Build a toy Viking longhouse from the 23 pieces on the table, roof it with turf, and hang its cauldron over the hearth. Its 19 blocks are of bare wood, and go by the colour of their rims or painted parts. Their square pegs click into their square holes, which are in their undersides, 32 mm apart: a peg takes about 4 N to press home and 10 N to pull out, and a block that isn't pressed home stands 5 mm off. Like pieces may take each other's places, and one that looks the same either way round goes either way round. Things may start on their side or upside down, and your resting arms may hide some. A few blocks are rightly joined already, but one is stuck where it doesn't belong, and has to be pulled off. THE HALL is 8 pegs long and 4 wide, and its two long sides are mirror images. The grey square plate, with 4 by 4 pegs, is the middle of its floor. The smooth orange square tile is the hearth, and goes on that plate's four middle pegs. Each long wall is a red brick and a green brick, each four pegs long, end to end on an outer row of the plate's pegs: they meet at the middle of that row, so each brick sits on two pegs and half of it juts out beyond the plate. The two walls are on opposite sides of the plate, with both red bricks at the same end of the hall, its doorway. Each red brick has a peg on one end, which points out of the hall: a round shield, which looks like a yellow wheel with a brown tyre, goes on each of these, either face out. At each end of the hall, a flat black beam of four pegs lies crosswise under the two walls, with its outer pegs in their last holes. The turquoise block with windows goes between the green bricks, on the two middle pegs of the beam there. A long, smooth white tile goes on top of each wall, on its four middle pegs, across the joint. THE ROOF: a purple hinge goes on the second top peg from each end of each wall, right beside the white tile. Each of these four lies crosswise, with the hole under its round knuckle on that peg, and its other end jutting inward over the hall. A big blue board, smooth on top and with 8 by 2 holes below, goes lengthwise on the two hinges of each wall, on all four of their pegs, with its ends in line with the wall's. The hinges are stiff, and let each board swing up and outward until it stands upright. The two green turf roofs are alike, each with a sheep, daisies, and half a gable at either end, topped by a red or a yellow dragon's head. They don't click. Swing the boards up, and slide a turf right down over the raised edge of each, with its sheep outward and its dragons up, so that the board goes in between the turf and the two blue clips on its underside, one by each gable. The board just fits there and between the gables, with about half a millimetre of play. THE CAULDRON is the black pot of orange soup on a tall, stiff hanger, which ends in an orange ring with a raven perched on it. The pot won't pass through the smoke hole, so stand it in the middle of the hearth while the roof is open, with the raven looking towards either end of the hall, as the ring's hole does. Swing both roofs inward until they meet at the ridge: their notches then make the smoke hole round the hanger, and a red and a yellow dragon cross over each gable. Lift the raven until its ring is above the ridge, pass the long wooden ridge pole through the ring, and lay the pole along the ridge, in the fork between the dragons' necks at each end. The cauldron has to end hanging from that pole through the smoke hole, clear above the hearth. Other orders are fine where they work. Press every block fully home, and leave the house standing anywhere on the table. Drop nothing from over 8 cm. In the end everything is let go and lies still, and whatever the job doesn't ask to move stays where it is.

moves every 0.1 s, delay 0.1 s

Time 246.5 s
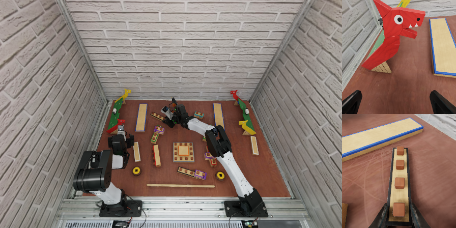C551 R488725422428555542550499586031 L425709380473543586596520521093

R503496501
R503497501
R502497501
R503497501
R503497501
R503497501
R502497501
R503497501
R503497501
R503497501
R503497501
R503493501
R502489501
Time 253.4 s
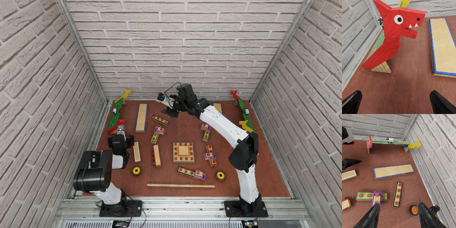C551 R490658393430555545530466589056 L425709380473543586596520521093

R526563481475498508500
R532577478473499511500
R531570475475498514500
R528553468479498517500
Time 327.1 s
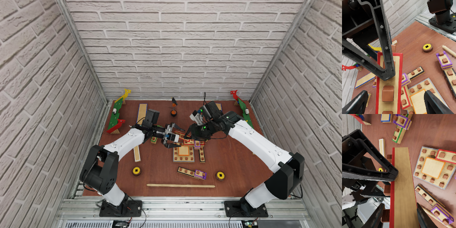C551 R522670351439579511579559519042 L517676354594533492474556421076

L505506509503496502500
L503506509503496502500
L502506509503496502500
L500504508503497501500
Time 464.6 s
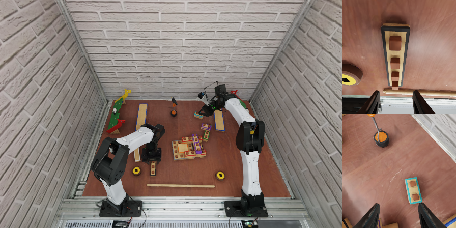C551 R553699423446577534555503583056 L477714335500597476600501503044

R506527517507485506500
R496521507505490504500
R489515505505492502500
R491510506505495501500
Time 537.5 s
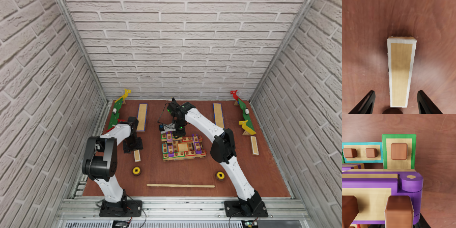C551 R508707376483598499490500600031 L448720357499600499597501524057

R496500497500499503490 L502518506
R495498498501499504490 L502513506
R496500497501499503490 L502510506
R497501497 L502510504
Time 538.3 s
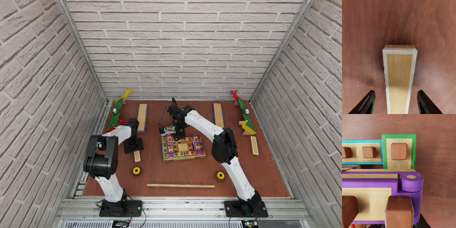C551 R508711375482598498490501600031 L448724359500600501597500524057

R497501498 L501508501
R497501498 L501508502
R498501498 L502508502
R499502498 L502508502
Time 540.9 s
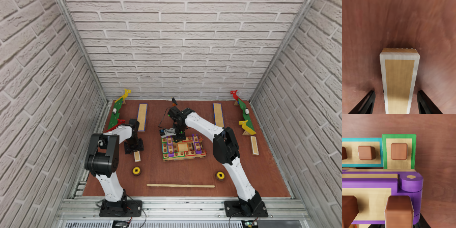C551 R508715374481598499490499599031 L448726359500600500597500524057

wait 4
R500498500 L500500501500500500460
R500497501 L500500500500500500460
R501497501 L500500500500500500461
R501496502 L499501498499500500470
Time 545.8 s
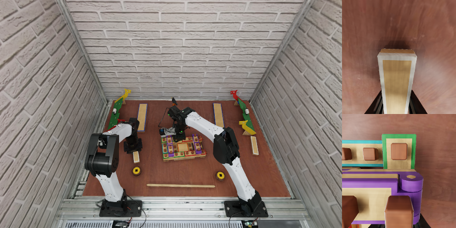C551 R508713374480598499489499599031 L448723356500600493597502524031

R502505500 L501473511508500499490
R502505500 L501475511508500499490
R502505500 L501475512508500499490
R502504500 L501477514509500499490
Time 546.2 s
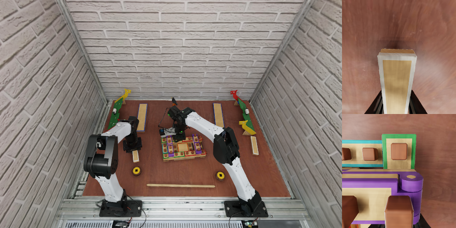C551 R508714374480598499489499599031 L448719356499600492597502524031

R501503500 L502480514509500500490
R501502499 L502482513509500500490
R501503499 L501483513509499499490
R501504499 L501483514509499499490
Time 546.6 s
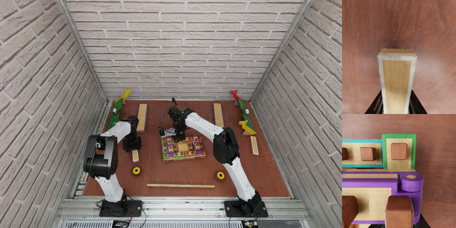C551 R508715374480598499489499599031 L448718355499600492597503524031

R501505499 L501483515509499499490
R501506499 L502483515509499499490
R501507499 L501484515510499499490
R501507499 L501484515510499499490
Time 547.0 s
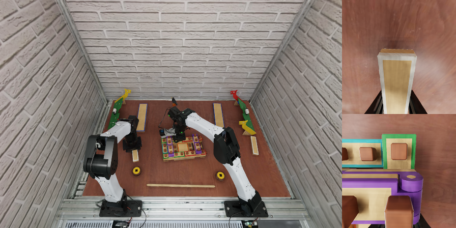C551 R508715374480598499489498599031 L448718355499600491597503524031

R501508499 L501484514510499499490
R501508499 L502485514509500499490
R501508499 L502485514509500499490
R501508499 L501485514509499499490
R501508499 L501485514509499499490
R501507499 L501485514509499499490
R501507499 L502485514509500499490
R501507499 L502485514509500500490
R501507499 L502486514509500500490
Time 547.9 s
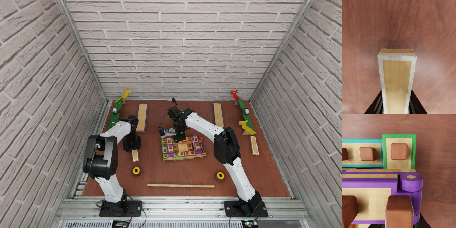C551 R508715374479598499489498599031 L448717356500600493597502524031

R501507499 L501489513508499500490
R501507499 L501490512507499499490
R501507499 L501490512507499499490
R501507499 L501490512507499499490
R501507499 L501490512507499499490
R501507499 L501490512507500499490
R501507499 L501490512507500500490
R501507499 L501489512507500500490
R501507499 L501490512507499500490
R501507499 L501490512507499499490
R501507499 L501490512507499499490
R501507499 L501490512507499499490
R501507499 L501490512507500499490
R501507499 L501490512507500499490
R501507499 L501490512507500500490
R501507499 L501490512507500500490
R501507499 L501490512507499500490
R501507499 L501490512507499499490
R502507499 L501490512507499499490
R502507499 L501490512507500499490
R502507499 L501490512507500499490
R503507499 L501490512507500500490
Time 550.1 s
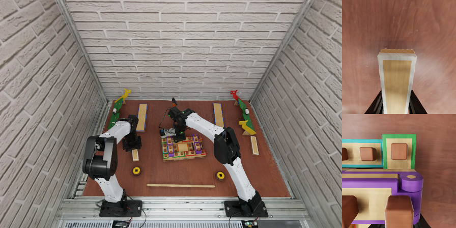C551 R508715374479598500489498599031 L448716356500600493597502524031

R503507499 L502490512507500500490
R503507499 L502490512507500500490
R504507499 L501490512507499499490
R504507498 L501490512507499499490
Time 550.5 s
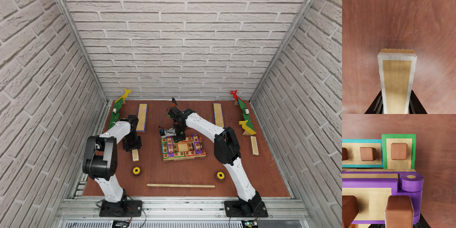C551 R508715374479598500489498599031 L448716356500600493597502524031

R505507498 L501490512507499499490
R505507498 L501490512507500499490
R505507498 L501490512507500499490
R505507498497500498490 L501490512507500500490
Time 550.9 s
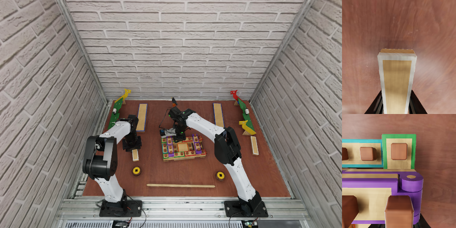C551 R508715374478598500489497599031 L448716356500600493597502524031

R506507498497500498490 L501490512507500500490
R506507498498500498490 L501490512507499500490
R505507498498500498490 L501490512507499499490
R505507498498500497490 L501490512507499499490
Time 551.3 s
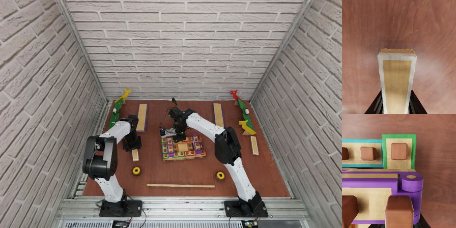C551 R508715374478597500489498599031 L448716356500600493597502524031

R505508498498501497490 L501490512507499499490
R505507498498500497490 L501490512507500499490
R505507498498500497490 L501490512507500500490
R505507498498500497490 L501490512507500500490
R505507498498501497490 L501492511506500500490
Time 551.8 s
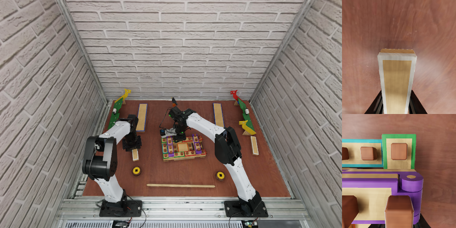C551 R508715374477597500489498599031 L448716356500600494597502524031

R505507498498501497490 L501493510506499499490
R505507498498500497490 L501493510506500499490
R505507498498500497490 L501493510506500499490
R505507498498501497490 L501493509506500500490
R505507498498501497490 L501493509505500500490
R505507498498500497490 L501493509505500500490
R505507498498500497490 L501494509505499500490
R505507498498501497490 L501494509505499499490
R505507498498501497490 L501494509505499499490
R505507498498500497490 L500494509505499499490
R505507498498500497490 L501494509505500500490
R505507498498501497490 L501494509505500500490
R505507498498500497490 L501494509505500500490
R505507498498501497490 L501494509505499500490
R505507498498501497490 L501494509505499500490
R505507498498501497490 L501494508505499499490
R505507498498500497490 L500495507504499499490
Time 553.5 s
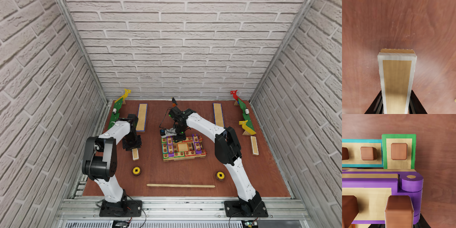C551 R508715374477597500489498599031 L448715357500600496597501524031

R505507498498500497490 L500495507504499499490
R505507499498500497490 L501495506504500500490
R504507499498501498490 L501495506504500500490
R504506500 L501496506504500500490
R504504500 L500496506503499500490
R503501500498501497490 L500496506503500500490
R502498501498501497490 L500496506503500500490
R501495501498501497490 L501496505503500500490
R501492502 L501496505503500499490
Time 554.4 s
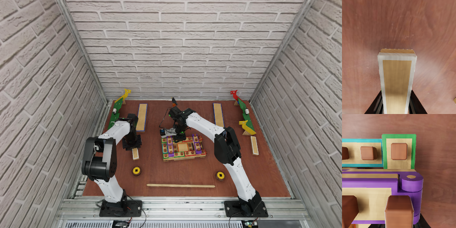C551 R508715374478598499489499599031 L448715358500600497597501524031

R500490502 L501496505503499499490
R500489502 L500497505503499500490
R500491502 L501496505503500500490
R499492502 L500497505503500500490
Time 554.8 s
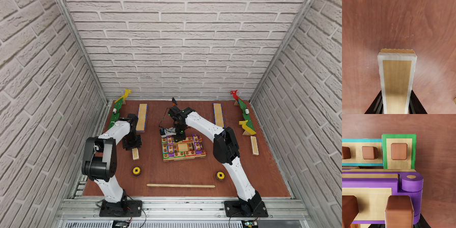C551 R508714374480598497489501599031 L448715358500600497597501524031

R499494502 L500496505503499500490
R499494502 L500496505503499500490
R499494502 L501496505503500500490
R499494502 L501496505503500499490
R499494502 L501496505503499499490
R499494503 L500497505503499500490
R499495503 L501497505
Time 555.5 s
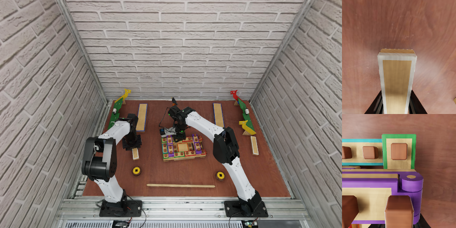C551 R508713374480598497489501599031 L448715358500600497597501524031

R500497503 L500497505
R500498502 L500496505503499500490
R499499503 L500497505503499499490
R499499502 L501497505503500499490
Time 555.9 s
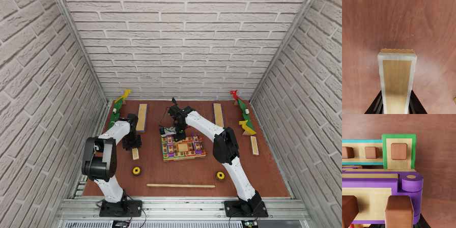C551 R508712374480598497489501599031 L448715358500600497597501524031

R499499503 L501496505503500500490
R499499503 L501497505
R499500503 L500496505503500500490
R499501502 L500497505503499500490
R500502502 L500497505503499500490
R500503502 L501497505
R501504502 L500496505503499499490
R501505501 L500497505
R501505501 L500497505503499500490
R501504501 L501497505
R501503501 L501496505503500500490
R501503501 L501496505503500500490
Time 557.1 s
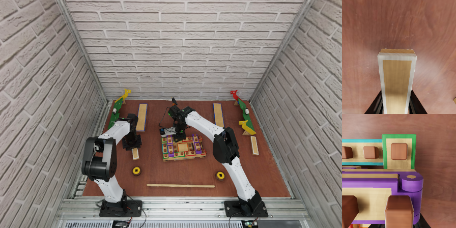C551 R508713374480598497489501599031 L448715358500600497597501524031

R501503501 L501497505503499500490
R501503501 L500496505503499499490
R501502501 L500496505503499499490
R501502501 L500497505
L501497505
L501496505503500500490
L501496505503500500490
L501497505
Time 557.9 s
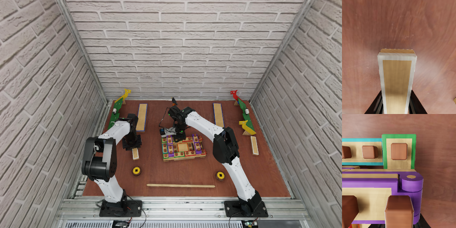C551 R508714374480598497489501599031 L448715358500600497597501524031

L500497505503500500490
L500496505503500500490
L500497505
L501497505
L501496505503500500490
L501496505503500500490
L500497505503499500490
L500497505503499500490
L500497505503499499490
L500497505503499499490
L501497505503500500490
L501497505
L501497505
L500497505503499500490
R500499500 L500497505503499499490
R500500500 L500496505503499499490
R500501500 L501497505
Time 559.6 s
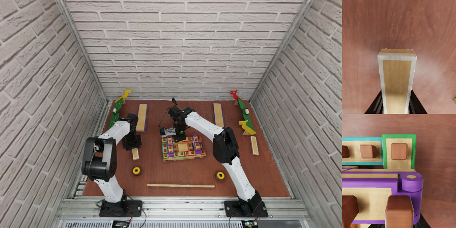C551 R509714374481598497489501599031 L448715358500600497597501524031

R500501499501500501490 L501497505
R500501499 L501497505
R500502499 L500497505
R500502499 L501497505
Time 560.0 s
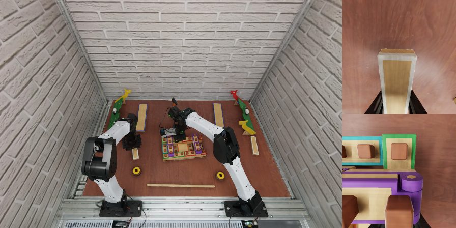C551 R509715374480598498489499599031 L448715358500600497597501524031

R500504499 L501496505503500500490
R500505499 L501497505
R500505499 L500497505
R500506499 L500497505
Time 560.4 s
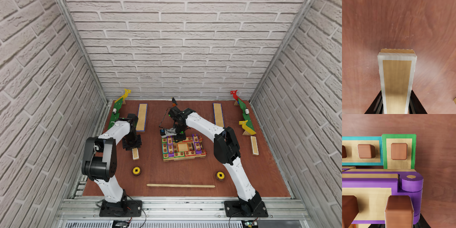C551 R509715374480598499489499599031 L448715358500600497597501524031

R500504500 L500497505
R500503500 L501497505
L501496505
L501497505
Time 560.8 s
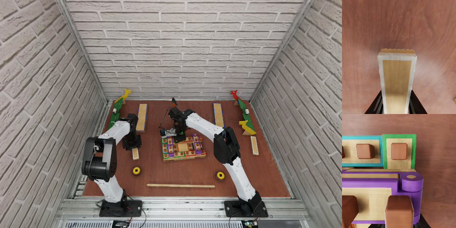C551 R509716374480598499489499599031 L448715358500600498597501524031

L500497505
L500497505
L500497504
L501497504
L501497504
L501497504
L500497504
L500497504
L500497504
L501497503
L501498503
L500498503
L500498503
L500498503
L500498503
L500498503
L500498503
L501498503
L501498502
L501499502
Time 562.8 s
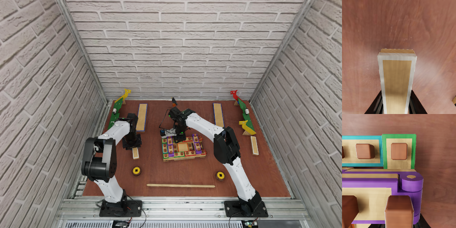C551 R509716374480598499489499599031 L448714359500600499597500524031

L500499501
hold
R503504498499500498490
R505508497498500497490
R512517493496500493490
R518526489494500489490
R526536484492500485490
R532545480490500482490
R540555475487500477490
R547563471485500473490
R553569467483500470490
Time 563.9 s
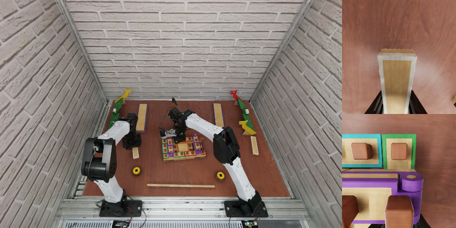C551 R509718374480598498489499599031 L448714359500600500597500524031

R560577463481499466490
R562579462480499465490
R564581461480499464490
R563580461480499464490
R563577462481499465490
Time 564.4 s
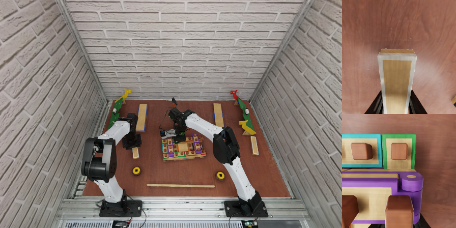C551 R509718374480598498489500599031 L448714359500600500597500524031

R560576462481499466490
R558576463481499468490
R553576464481500471490
R547575465481500474490
R545575465481500475490
R542575465481500476490
R542576465481500476490
R543576465481500476490
R540572467482500477490
R538568469483500479490
R532559474485500482490
R526550478488500485490
R520538484491500489490
R513526489494500493490
R508517494496500496490
R502507498498500498490
R501504498498500499490
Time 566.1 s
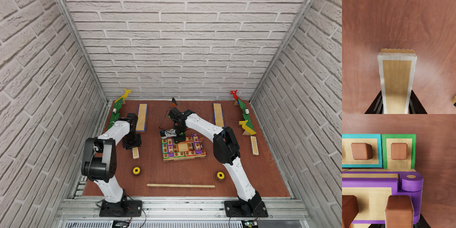C551 R509718374480598498489499599031 L448714359500600500597500524031

R499500500499500500490
R500500501500500500515
R500500501500500500515
R500500501500500500513
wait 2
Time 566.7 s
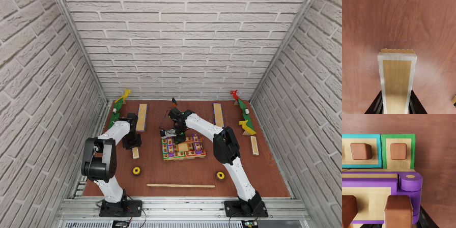C551 R509718374480598499490499599044 L448714359500600500597500524031

hold
hold
hold
hold
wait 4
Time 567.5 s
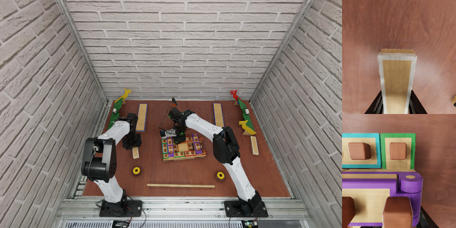C551 R509718374480598499490499599044 L448714359500600500597500524031

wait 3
R501496500 L503492494500502500490
R501492500 L505484488500505500490
R503480500 L509467471500511500490
R505470499500501500500 L513454454498517501490
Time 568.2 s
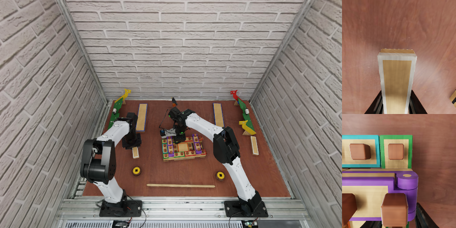C551 R508716375480598499490499599044 L449711358501600502597499523031

R518458496499504500500 L520453446496527501490
R531449492499507499500 L524460444494535502490
R552442484499512499500 L536477461492546503490
R565434478501516500500 L547489477492554504490
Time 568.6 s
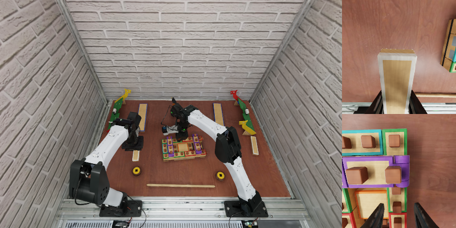C551 R513709375481598498493501600044 L457694346502600506600498497031

R576441471501520500513 L559498490493561504490
R578452472501523500513 L565505495494565505490
R580471481501530500507 L569509494495565505490
R581483491500535500500 L570509494496563505490
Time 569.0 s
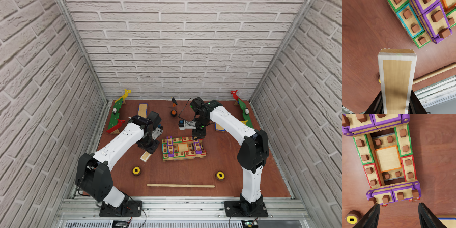C551 R538691368481598503514500599056 L477690344503600503580500440031

R584491500500540499500 L572506502497555505490
R585492506502544500500 L573505511497547505490
R585493501503546500500 L571511518497537505490
R586493495503547500500 L565519520497530506490
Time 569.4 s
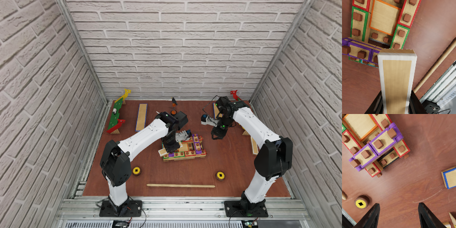C551 R567689368485599507554502584056 L504689346504600503536501407031

R584493486504548499500 L545529512496522507490
R583495481504549499500 L529535506496516507490
R579499478504549499500 L509535498495510507490
R576503479504548499500 L501531497496506506490
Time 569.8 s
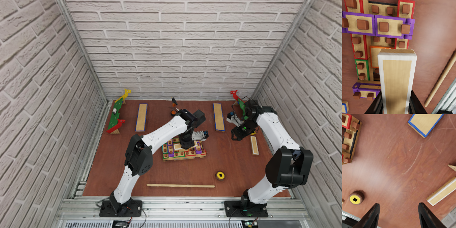C551 R596689363491599514589502546056 L521694352504600502516502401031

R570513495504543499500 L499525498497504505490
R567522509504538498500 L498524497498503505490
R561534524504531498500 L498522497498503505490
R559544531504526498500 L497521497497503505490
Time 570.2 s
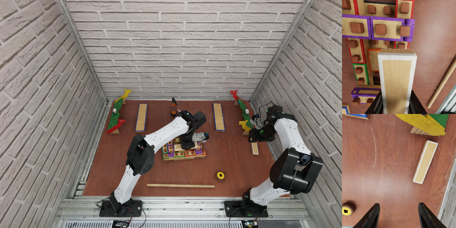C551 R619693360498599516600501502056 L522697352503600502513502401031

R546542529505519498500 L498518497497503504490
R535533526506513496500 L498518496497502504490
R521519520507508496500 L498518496497502504490
R511514514506504496500 L497518496497502504490
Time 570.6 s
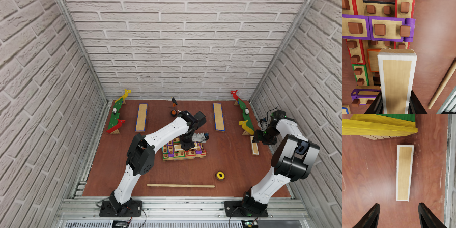C551 R633708366501599515599502483056 L522697352503600502513502401031

R506509508505503497500 L497518496497502505490
R503509503503502498500 L497517496497502505490
R502507501 L497517496497502504490
R501505500 L497517496497502504490
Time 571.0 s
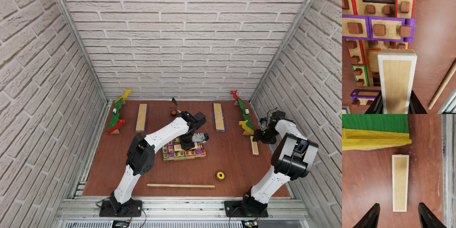C551 R634710369503598519598501481056 L522697352503600502513502401031

R501505499 L497517496497502504490
R501504499 L497516496497502504490
R500504498 L497516496497502504490
R500505498 L498514496497502504490
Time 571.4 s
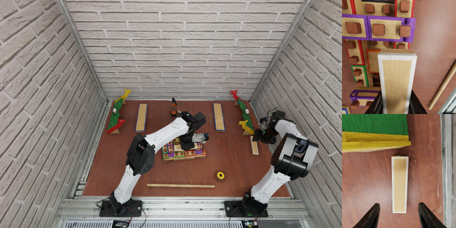C551 R635710370503598520598501481056 L522698352502600502512502401031

R500504498 L498513497497501504490
R500504498 L498513497497501504490
R500504498 L498513497497501504490
R500504498 L498513497497501504490
R500504498 L498513497497501504490
R500503498 L498511497498501503490
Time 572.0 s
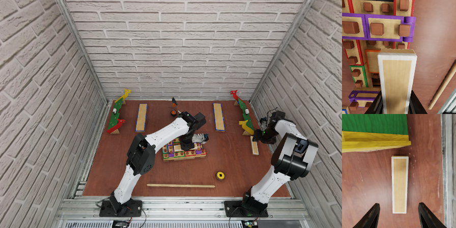C551 R635711369503598519598501481056 L522699352501600501512501401031

L499506497
L499502498
R501498501 L499501498
L498501499
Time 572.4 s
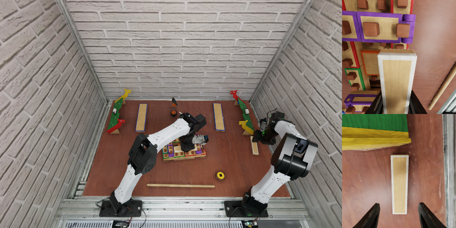C551 R635712369503598519598501480056 L522701352500600500512500401031

L498501499
L498501499
L498501499
L498501499
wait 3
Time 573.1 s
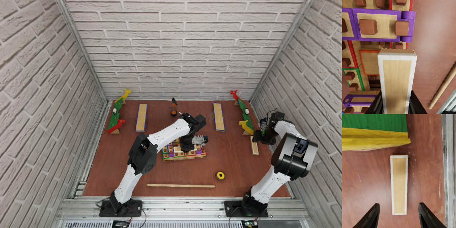C551 R635712369504598519598500480056 L521702351499600499511500401031

L501498500
L501498500
R501504501 L501499500
R501510502 L501500500
R501518503 L501501500500500500490
R502523503 L502501500
